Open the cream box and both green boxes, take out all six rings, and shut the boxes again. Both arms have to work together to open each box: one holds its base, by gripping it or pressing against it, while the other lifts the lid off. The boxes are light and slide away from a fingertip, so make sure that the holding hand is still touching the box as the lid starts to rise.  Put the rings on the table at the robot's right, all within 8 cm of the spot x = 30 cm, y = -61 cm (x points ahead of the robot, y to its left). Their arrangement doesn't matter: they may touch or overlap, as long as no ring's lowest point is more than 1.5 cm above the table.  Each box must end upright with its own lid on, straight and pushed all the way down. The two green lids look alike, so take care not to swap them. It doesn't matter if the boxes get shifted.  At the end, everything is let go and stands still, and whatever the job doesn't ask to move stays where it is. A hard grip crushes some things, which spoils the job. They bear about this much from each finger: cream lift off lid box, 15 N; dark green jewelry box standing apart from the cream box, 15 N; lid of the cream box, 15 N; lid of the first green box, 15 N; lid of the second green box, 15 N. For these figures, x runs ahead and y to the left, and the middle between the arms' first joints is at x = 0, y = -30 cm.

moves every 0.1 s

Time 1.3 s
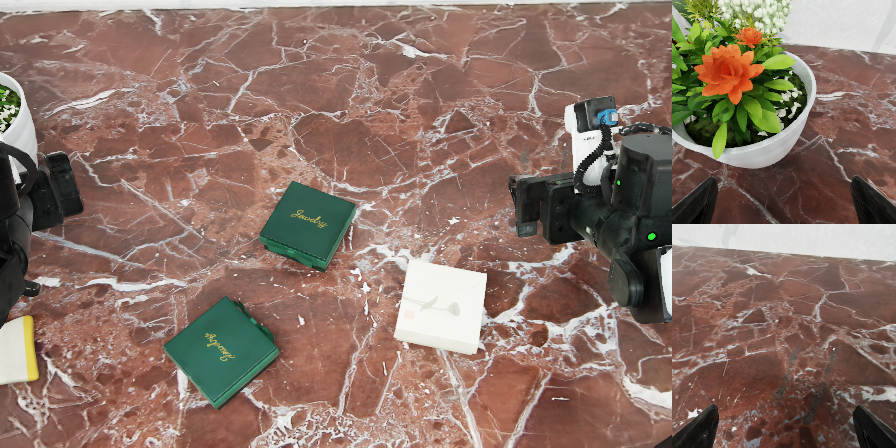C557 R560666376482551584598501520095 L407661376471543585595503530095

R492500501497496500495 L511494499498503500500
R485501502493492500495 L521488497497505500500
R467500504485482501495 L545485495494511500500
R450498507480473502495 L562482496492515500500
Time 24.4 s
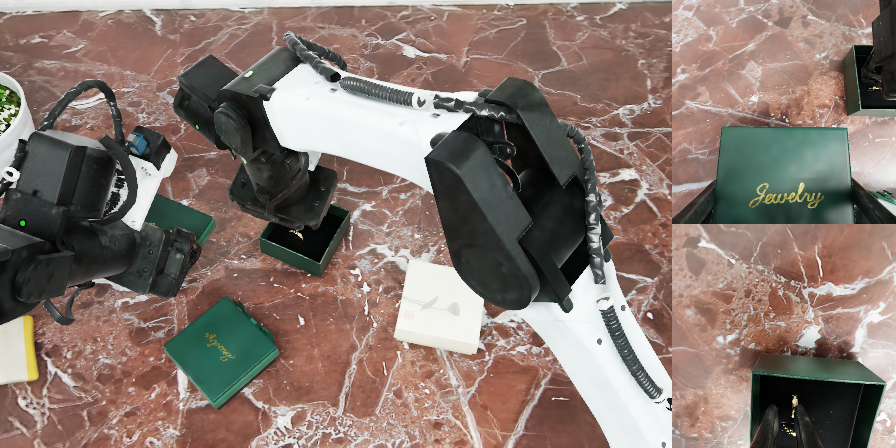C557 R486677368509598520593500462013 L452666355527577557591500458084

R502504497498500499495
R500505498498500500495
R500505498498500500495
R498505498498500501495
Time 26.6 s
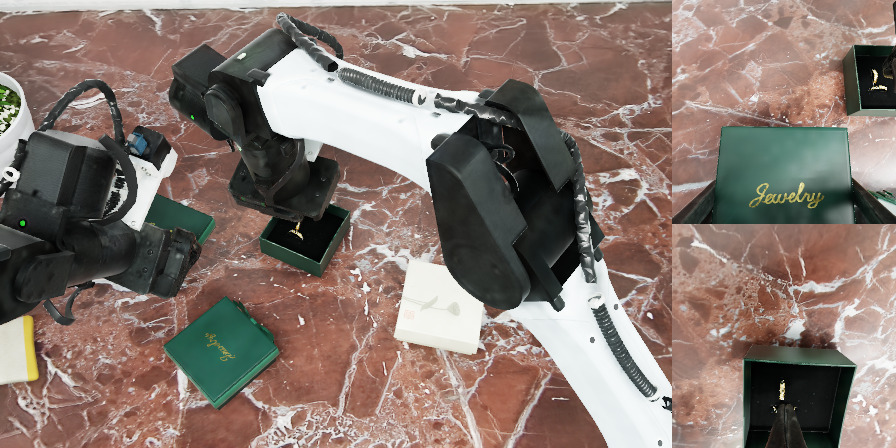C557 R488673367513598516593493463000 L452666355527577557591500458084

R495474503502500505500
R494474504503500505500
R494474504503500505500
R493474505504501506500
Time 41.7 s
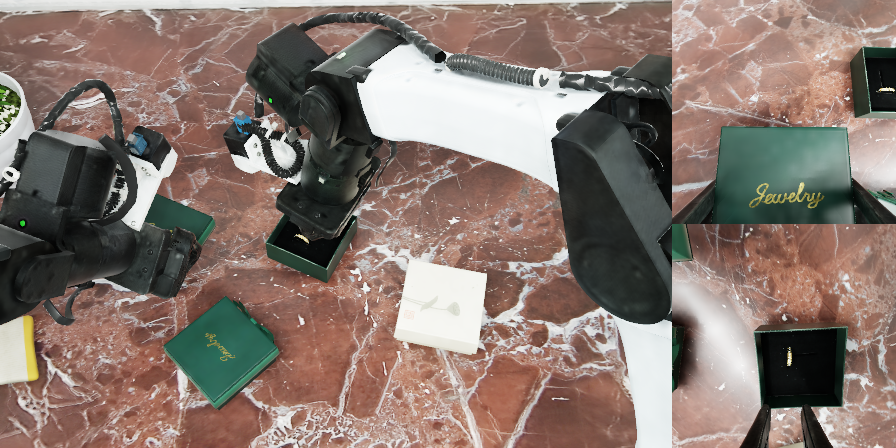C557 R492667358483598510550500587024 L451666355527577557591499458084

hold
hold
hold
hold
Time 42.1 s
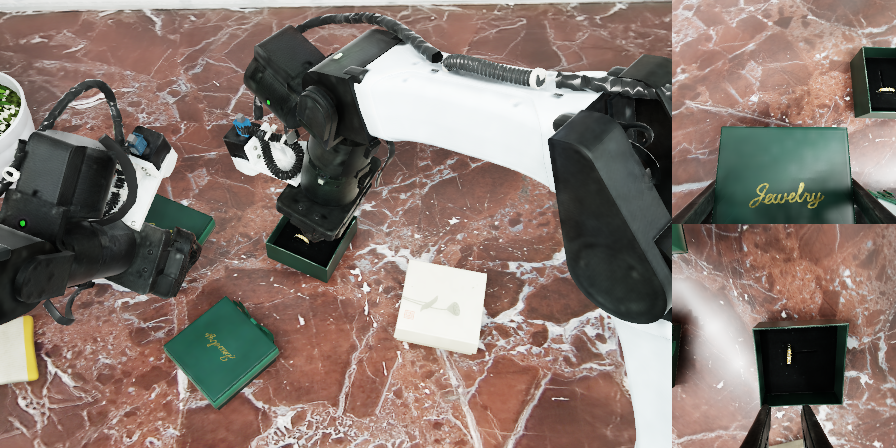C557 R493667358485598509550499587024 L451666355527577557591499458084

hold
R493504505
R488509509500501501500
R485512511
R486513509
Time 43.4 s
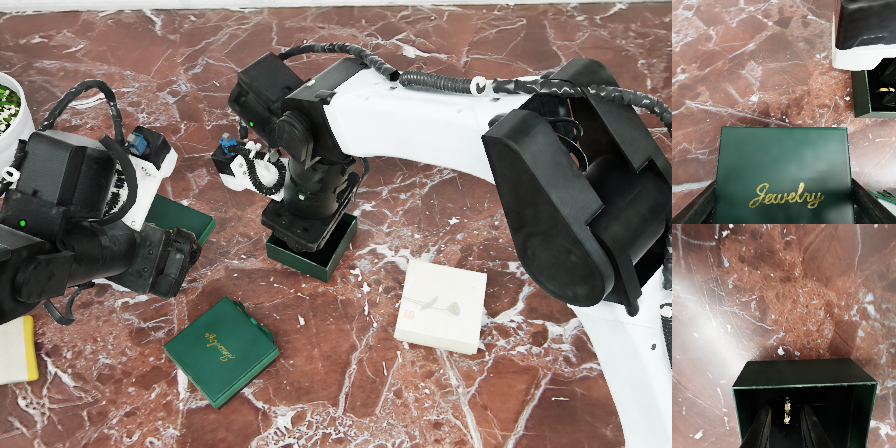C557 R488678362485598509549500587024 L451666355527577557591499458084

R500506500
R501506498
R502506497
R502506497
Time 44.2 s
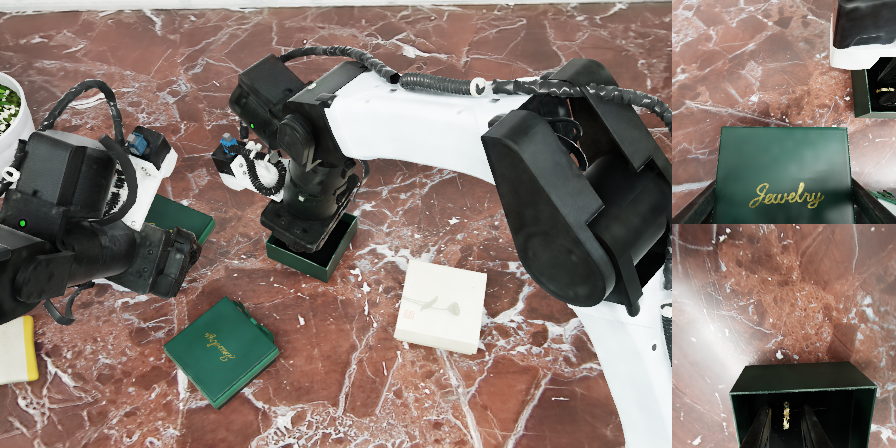C557 R488678362484598510550499587024 L451666355527577557591499458084

R502503498
R502503498
R501503498
R501503498
R502503498
R502503498
R501503498
R502503498499500499495
R502503498499500499495
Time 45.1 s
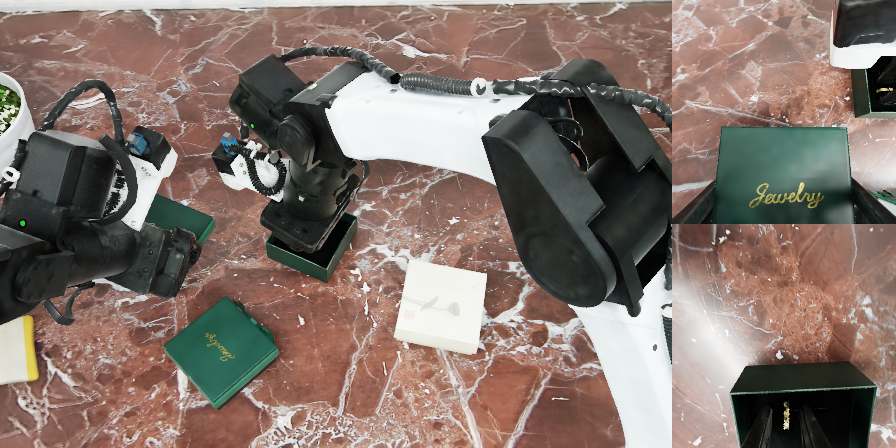C557 R487678362484598510550500587021 L451666355527577557591499458084

R502503498499500499495
R502503498499500499495
R502503498499500499495
R503503499499500499495
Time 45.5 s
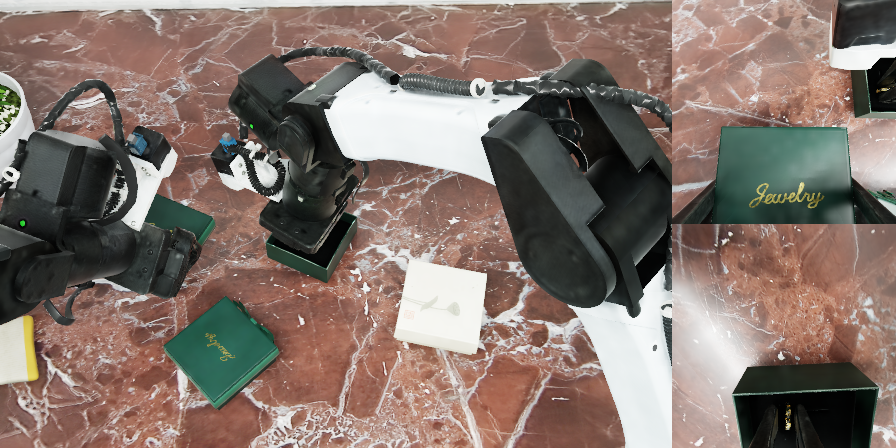C557 R487678362483598510550500586014 L451666355527577557591499458084

R503503499499500499495
R503503499499500499495
R503503499499500499495
R503503499499500499495
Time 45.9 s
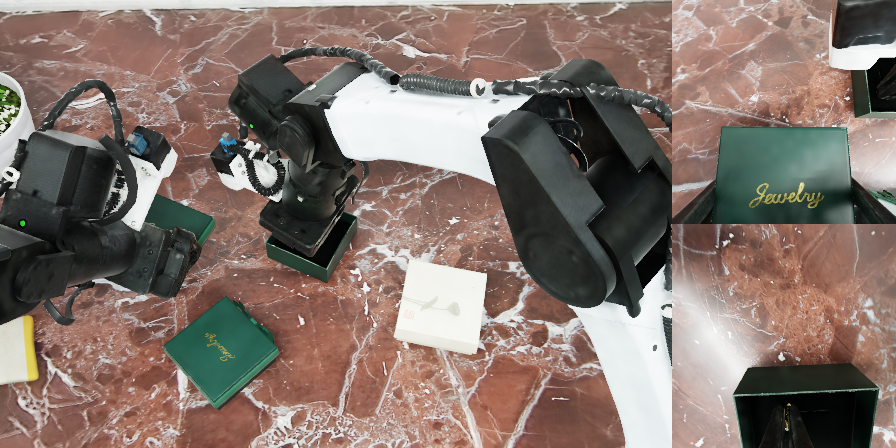C557 R487678362483598510550500587005 L451666355527577557591499458084

R503503499499500499495
R503503499
R502503499
R502503498
R502503499500500499508
R502502499
R502501499
R502501499
R502501499
R502501499
R502501499
R502496499
R502491499
R502479499
R502466499
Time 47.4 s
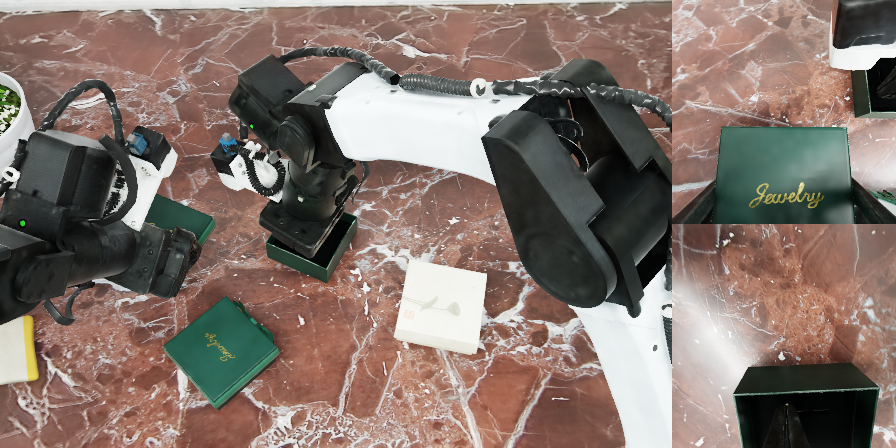C557 R488678361484598509550500586003 L451666355527577557591499458084

R501462499
R497458504
R494462506503500503500
R494467507504500504500
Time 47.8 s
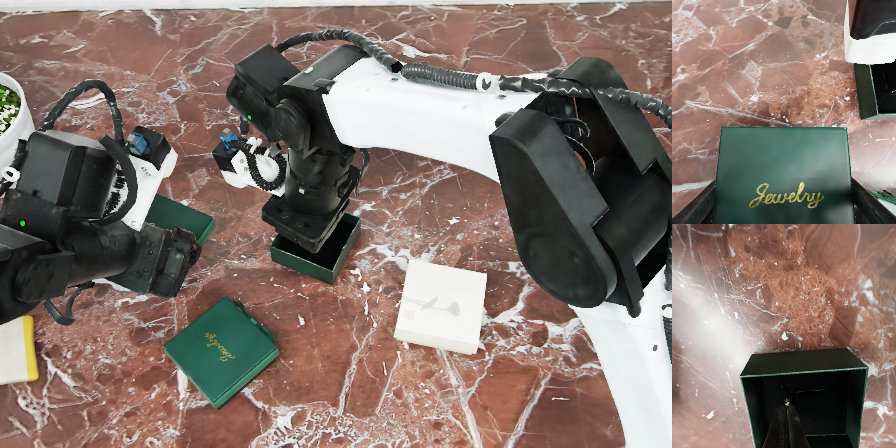C557 R489675360488599506550501586003 L451666355527577557591499458084

R493471507504500504500
R492473508505500505500
R492472509505500505500
R491472509505500506500
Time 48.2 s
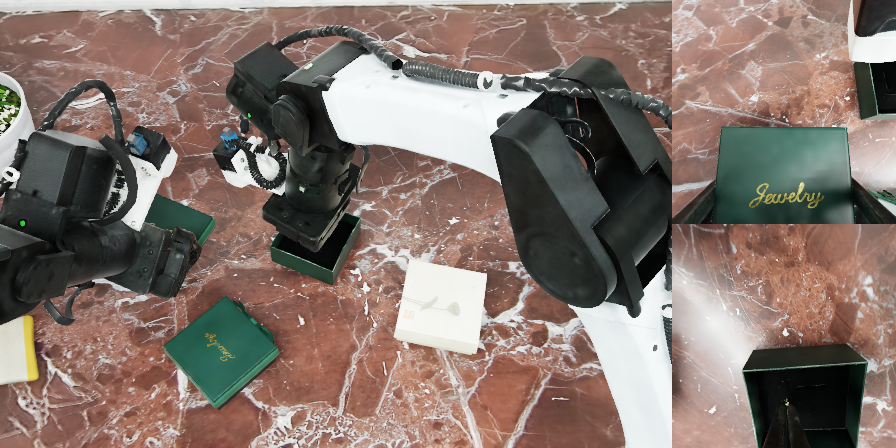C557 R489673360488599505550501586003 L451666355527577557591499458084

R492474509505500505500
R494480505504500504500
R496487503503500503500
R499495501
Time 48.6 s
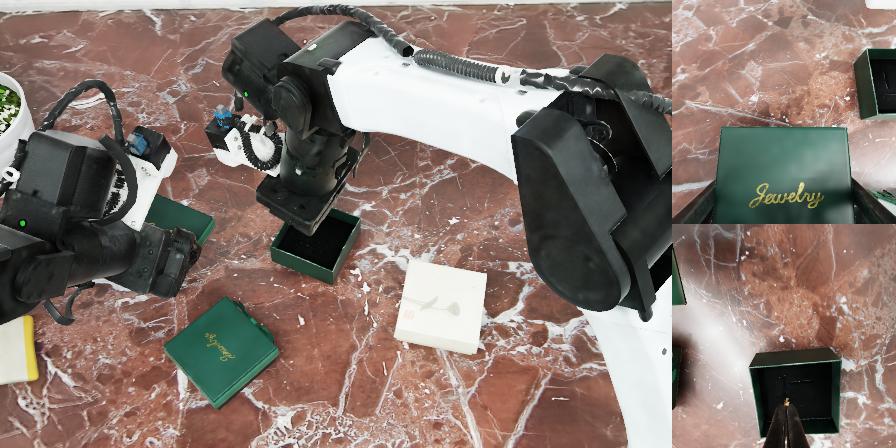C557 R488668362484598509550500586003 L451666355527577557591499458084

hold
R500502500
R500503500
R500503499
R501503499
R501503499
R501503499
R501503499
R501503499
R501502499
R501502499
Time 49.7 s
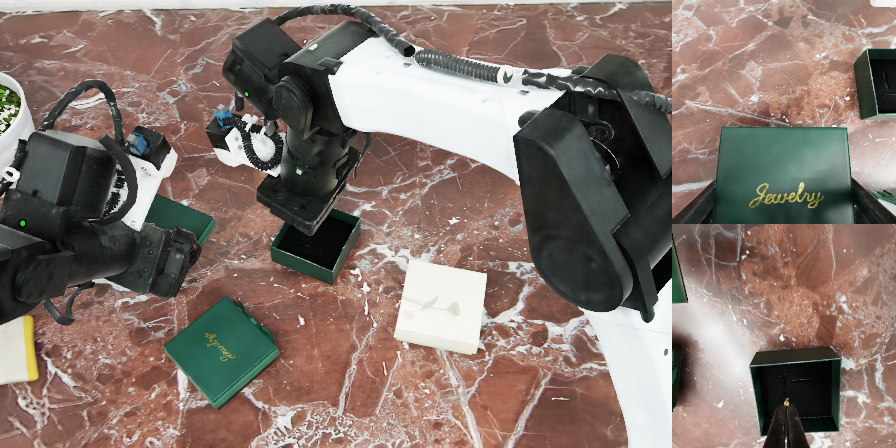C557 R488668362485598509550500586003 L451666355527577557591499458084

hold
hold
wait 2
R510489500501501499500
R521479498502503498500
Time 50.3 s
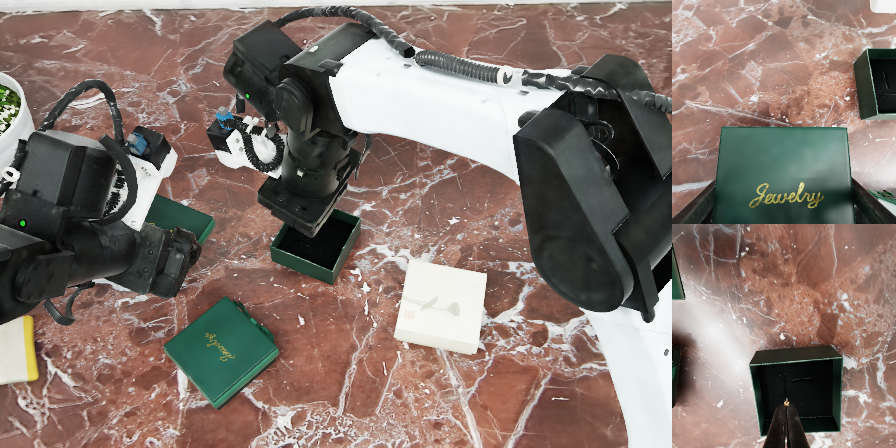C557 R489668361485598509550499586003 L451666355527577557591499458084

R545474495505505495500 L509498500
R566473494507508493500 L518495499
R581480494509510491500 L539489498
R584488496510510490500 L554484499500497500500
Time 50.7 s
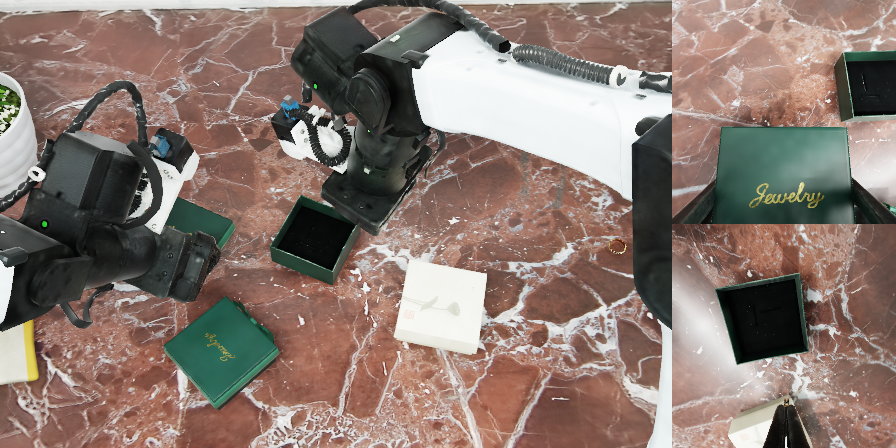C557 R509660357492598516558492581003 L460664354530577556589499454084

R582496496510509489500 L563492500501495500500
R580499497511508489500 L561503500501492500500
R579504499512507489500 L548516500500491501500
R579509500512507489500 L540518503501490500500
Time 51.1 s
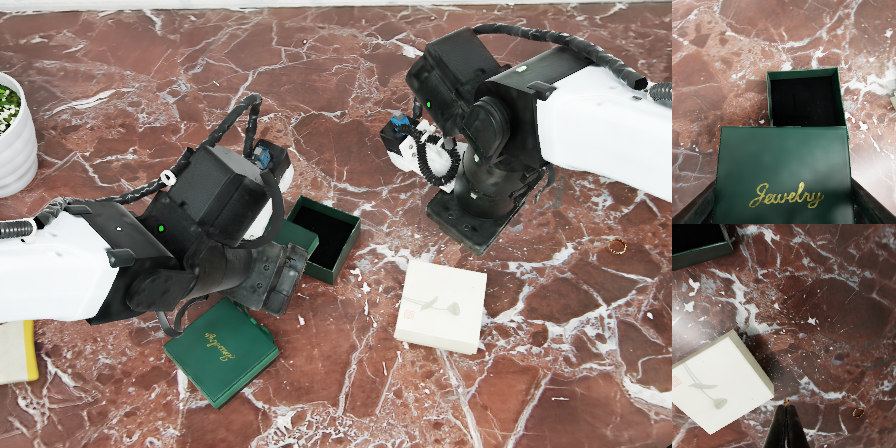C557 R537660353504597524566479572003 L481667350529580553588500453084

R578514501512506489500 L529509508503491498500
R577517501512506489500 L522503510505492497500
R576519502512505489500 L512497510505494497500
R575521503512505489500 L507495509504495498500
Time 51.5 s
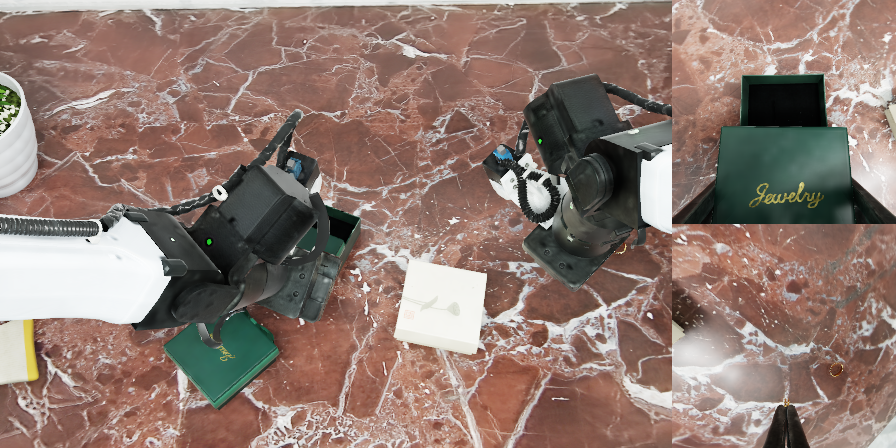C557 R563668349517594530572467561003 L487671351527579556590500457084

R561526507512503490500 L503495508503496499500
R548531509511501490500 L503496507503497499500
R525526513509498493500 L502497506502498500500
R511519516508497495500 L502498505
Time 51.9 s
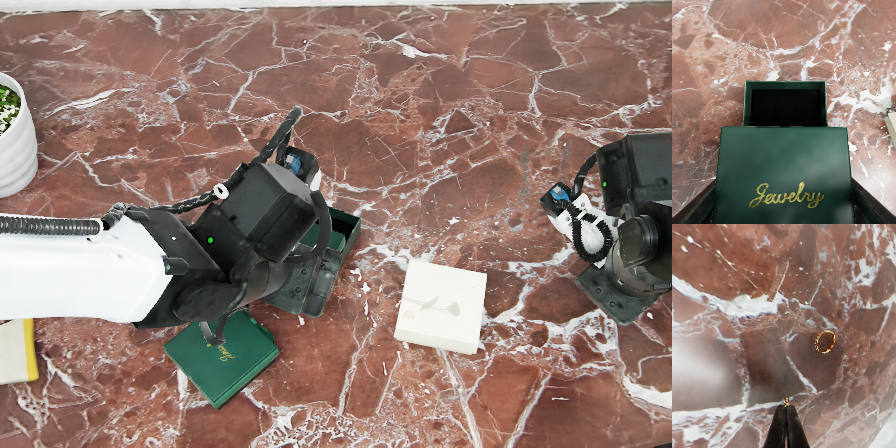C557 R578678347525590535572459555003 L487670352526578557591500459084

R503508517507497496500 L502498504
R502503513505498497500 L501499503
R502501509503499498522
R502502505501499498522
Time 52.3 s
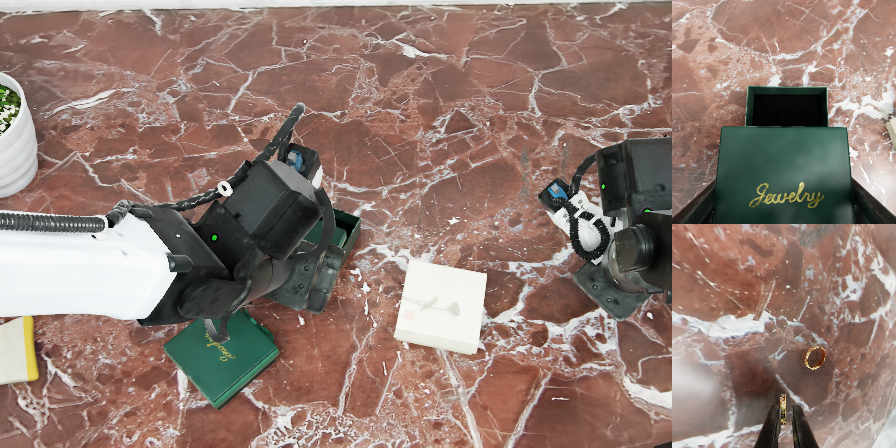C557 R578679351526588541571455553017 L487669353526577558591500459084

R502503502499499498513
R501504501
R501504500
R501502501
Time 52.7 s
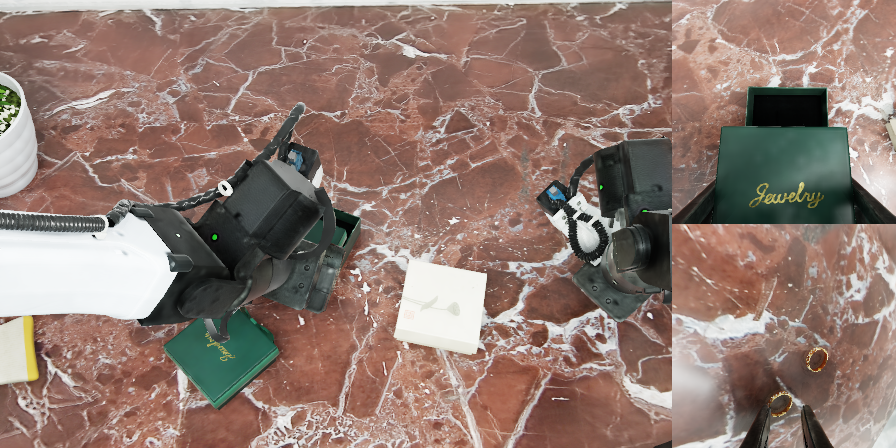C557 R579680351527588539570454554024 L487669353526577558591500460084

R501491502
R500482501
R500463501
R499445503
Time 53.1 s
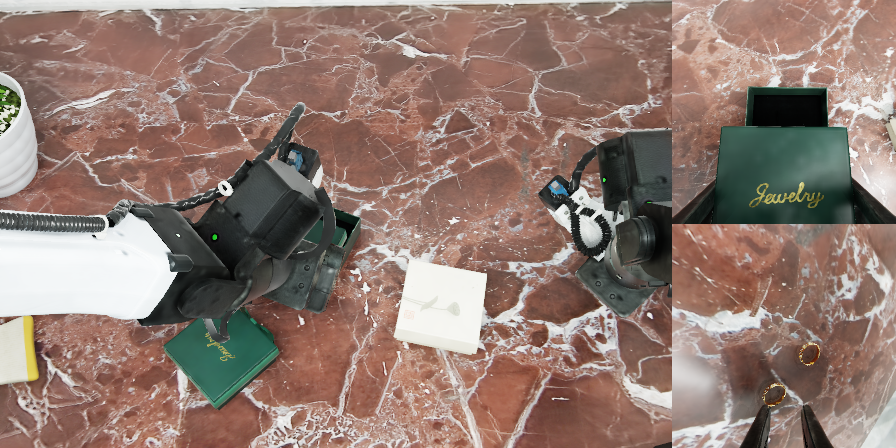C557 R579675351527588540570454555024 L487669353526577558591500460084

R499448502
R500462496
R501484488495500500500
R500495488494500500500
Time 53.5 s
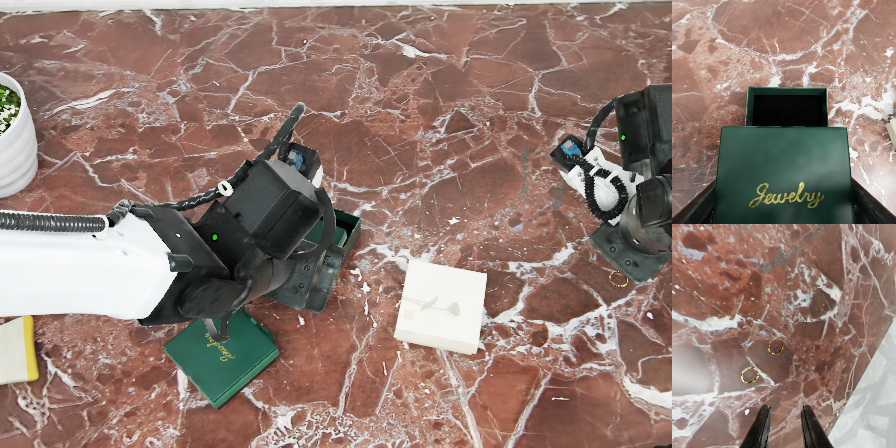C557 R579664352527587541570453554024 L487669353526577558591500460084

R500495492497500500500
R499493497
R500492500
R499492501
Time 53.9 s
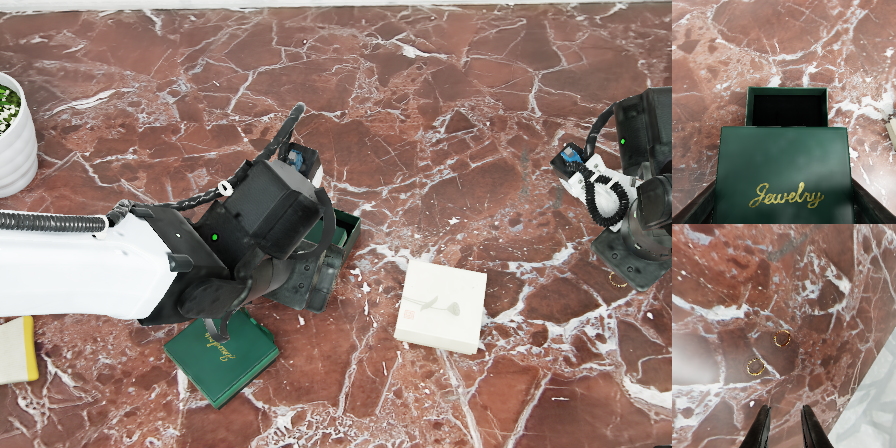C557 R579664351527588539570454555024 L487669353526577558591500460084

R499492502
R499494502
R500497501
hold
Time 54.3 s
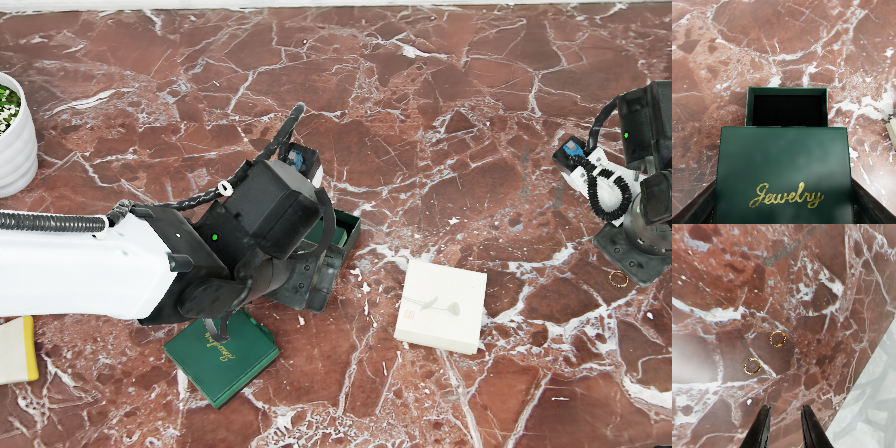C557 R579662351527588540570454555024 L487669353526577558591500460084

hold
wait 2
L502500505498500499500
L503499510496500498500
L505499520492501497500
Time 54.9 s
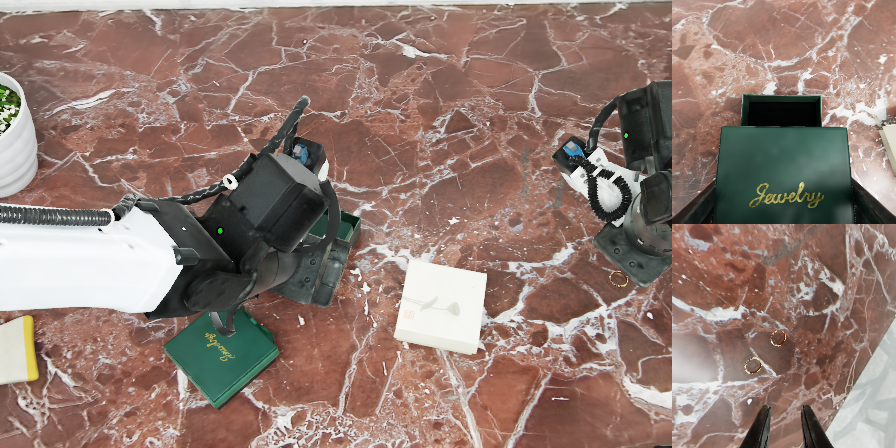C557 R579662351527588540570454555024 L490668355528577558591498459084

L503500526488501497500
L501503527486502498500
L501505522484504499500
L500508511485505500500
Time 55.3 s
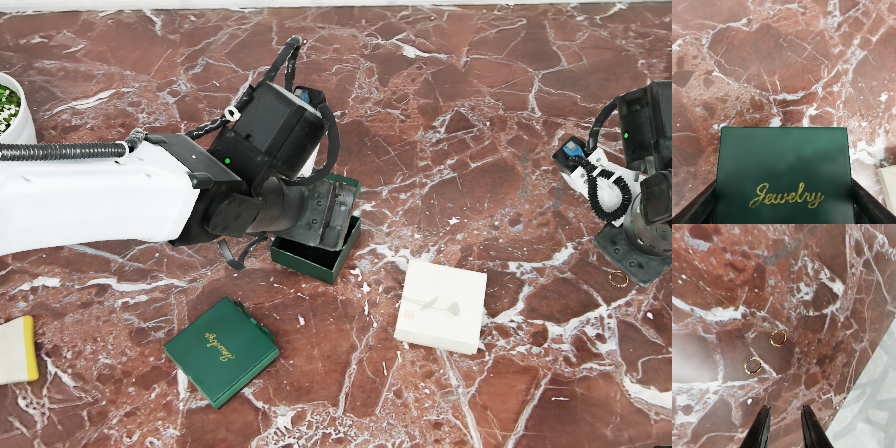C557 R579662351527588540570454555024 L492666367531580551592489462084

L499509504487505500500
L496509495490504501500
L496509492493503502500
L495507493495503502500
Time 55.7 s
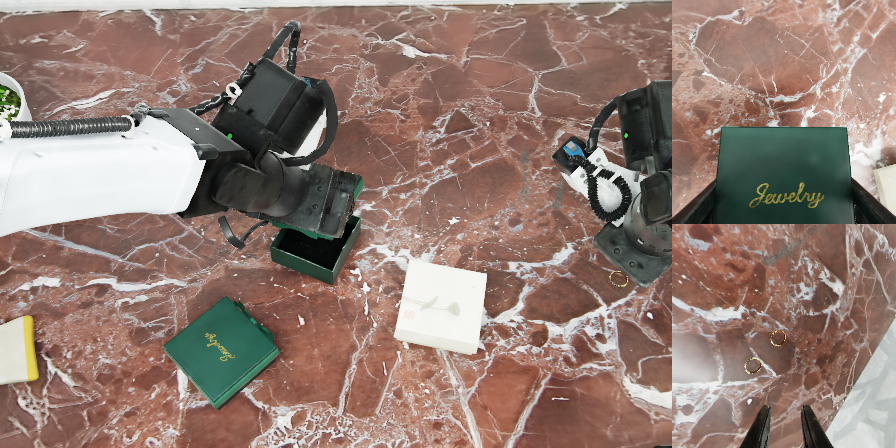C557 R579662351527588540570454555024 L493667368533583544591485460084

L496506495497502502500
L496505496497502502500
L495505497497501502500
L496504497498501502500
